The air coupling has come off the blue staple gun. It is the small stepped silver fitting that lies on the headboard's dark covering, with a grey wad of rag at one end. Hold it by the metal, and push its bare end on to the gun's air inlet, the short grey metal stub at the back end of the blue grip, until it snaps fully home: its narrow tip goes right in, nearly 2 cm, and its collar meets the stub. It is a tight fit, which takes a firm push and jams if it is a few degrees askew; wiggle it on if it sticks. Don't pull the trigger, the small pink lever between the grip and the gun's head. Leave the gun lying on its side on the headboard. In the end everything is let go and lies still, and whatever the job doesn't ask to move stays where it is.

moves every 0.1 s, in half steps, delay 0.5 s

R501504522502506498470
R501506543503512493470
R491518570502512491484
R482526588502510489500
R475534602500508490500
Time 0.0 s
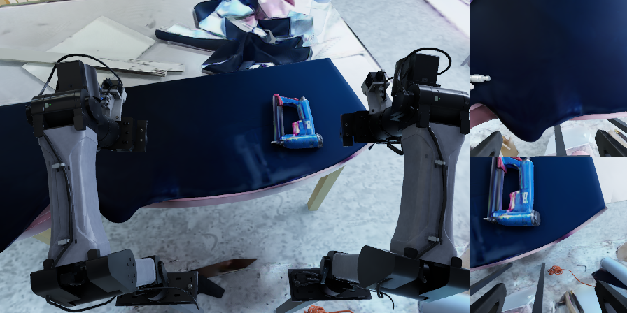C558 R573636350500588548600499503092 L436639345500590544600501499092

R471538611499508488500
R466540618499506488500
R463540623499504488500
R464544618499504488500
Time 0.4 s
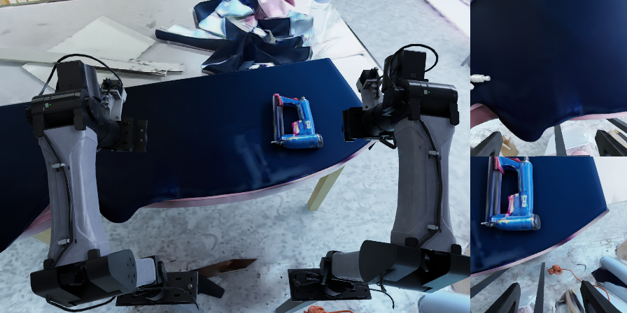C558 R571639355502589546600498501063 L436639345500590544600501499092

R464548616497504486500
R466552608499502488500
R470552605499502488500
R478548587502500491500
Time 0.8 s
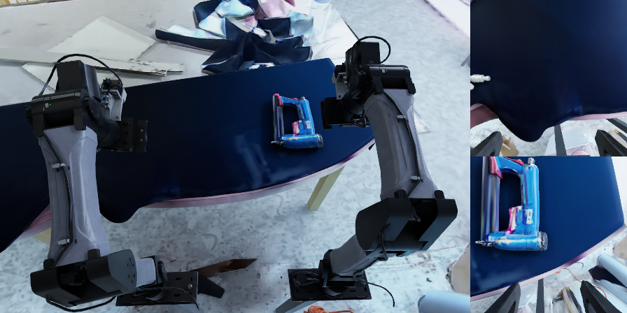C558 R564649371505592540600493503063 L436639345500590544600501499092

R482544578505500495500
R489536552505500497500
R492526539505500497500
R495516524503500497500
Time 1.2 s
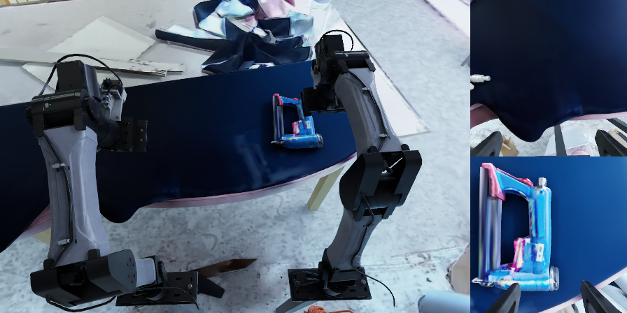C558 R559658386508593536599490505063 L436639345500590544600501499092

R496516511499500496500
R497518507
R497516505
R497516505
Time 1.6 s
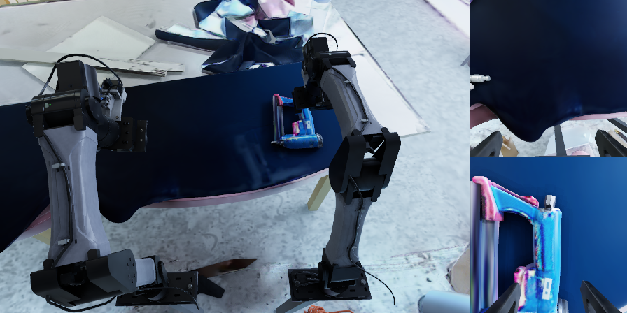C558 R556668398510594534599488506063 L436639345500590544600501499092

R497516505
R497516505
R497514505
R497514505
R498508502
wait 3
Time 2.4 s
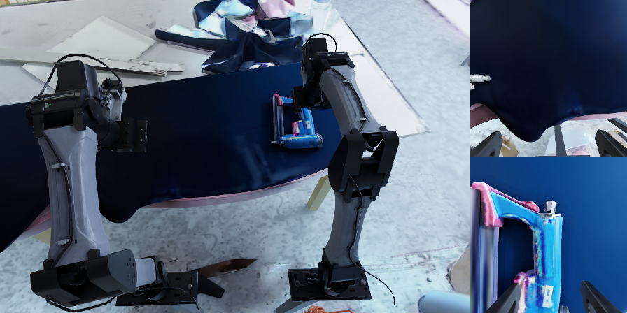C558 R556669399510593535599488506063 L436639345500590544600501499092

hold
hold
R502514520505500497500
R504528538511500495500
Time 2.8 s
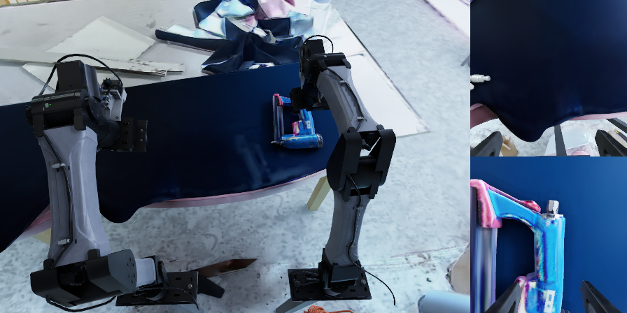C558 R555671399511593534599486506063 L436639345500590544600501499092

R506548538509498494500
R504562530503498495500
R505556521500498498500
R504544518498498500500
R506532509498498500500
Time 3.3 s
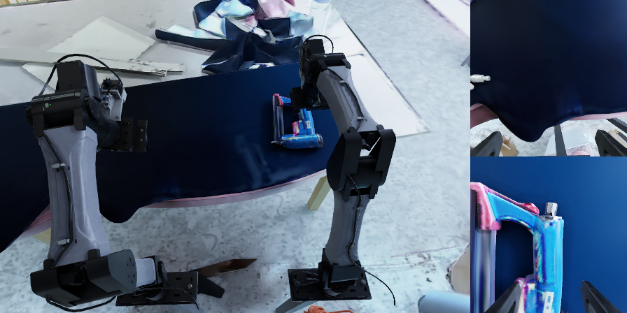C558 R556671401512593536599485505063 L436639345500590544600501499092

R508526498494498499500
R509520496494498499500
R509516496
R509512496
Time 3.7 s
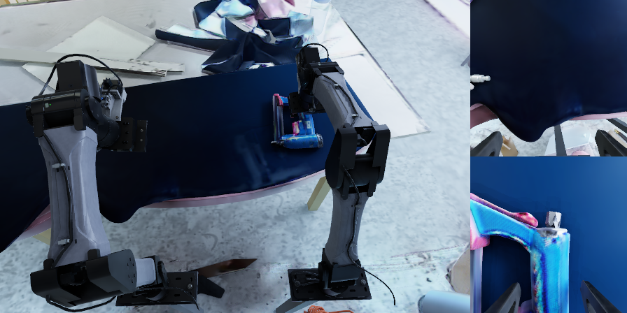C558 R556679404513592537599484505063 L436639345500590544600501499092

R509512496
R509512496
R509512496
R505510497
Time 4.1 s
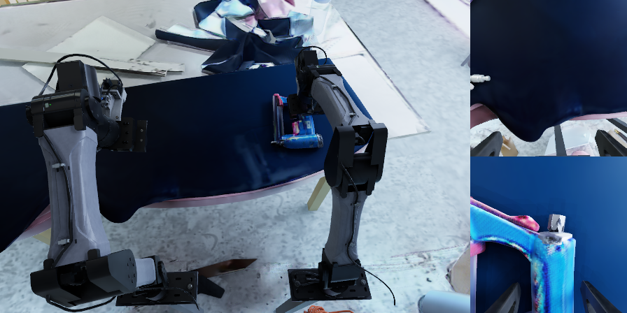C558 R556682405513592536599484505063 L436639345500590544600501499092

R503508497
R503506497
R503502497
hold
hold
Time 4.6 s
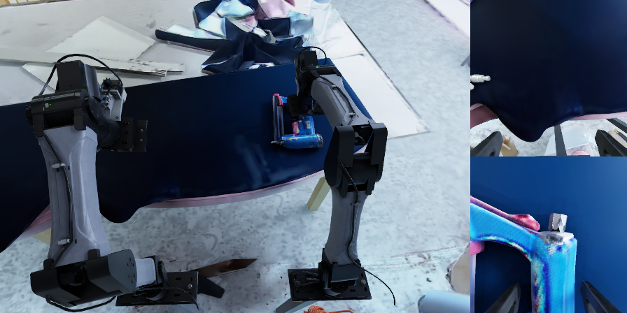C558 R556682405513592536598484506063 L436639345500590544600501499092

hold
hold
hold
hold
